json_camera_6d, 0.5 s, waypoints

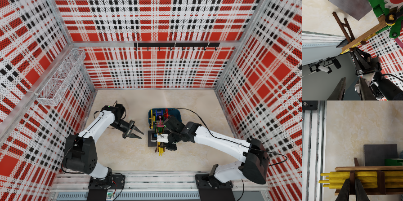R 62 259 762, -51 57 64, -3 -76 65, 8. L -60 197 745, 82 53 23, 50 -85 17, 21. Camera 895, 0 -64 -77
{"right": {"position": [0.062, 0.259, 0.762], "rotation": [-0.857, -0.318, -0.404, -0.025, -0.758, 0.651], "gripper": 0.008}, "left": {"position": [-0.060, 0.197, 0.745], "rotation": [-0.282, 0.021, 0.959, 0.501, -0.850, 0.166], "gripper": 0.021}}

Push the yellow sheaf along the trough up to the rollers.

{"right": {"position": [0.064, 0.252, 0.767], "rotation": [-0.865, -0.311, -0.393, -0.022, -0.760, 0.649], "gripper": 0.002}, "left": {"position": [-0.060, 0.197, 0.745], "rotation": [-0.281, 0.021, 0.960, 0.500, -0.850, 0.165], "gripper": 0.021}}
